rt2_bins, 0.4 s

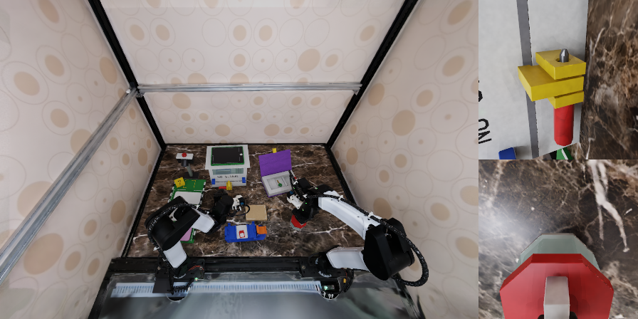R 191 -233 68, 1 0 -100, 45 -89 0, 12. L 333 146 59, 91 4 -42, -41 -2 -91, 36. Camera -130 60 887, 64 -1 -76, -1 -100 0

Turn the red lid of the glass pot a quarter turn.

0 128 128 128 128 128 128 236 130 127 128 128 128 127 158
